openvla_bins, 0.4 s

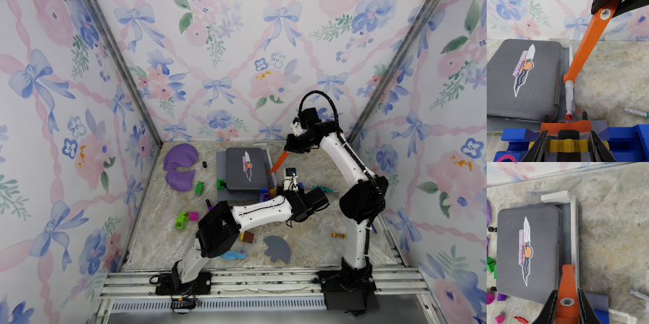R 199 -59 899, -34 20 92, 94 14 32, 20. L 164 99 830, -11 -38 92, 99 -5 9, 40. Camera 900, 0 -62 -78

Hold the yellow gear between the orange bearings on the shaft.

128 128 128 128 128 128 17 127 135 140 128 124 131 72
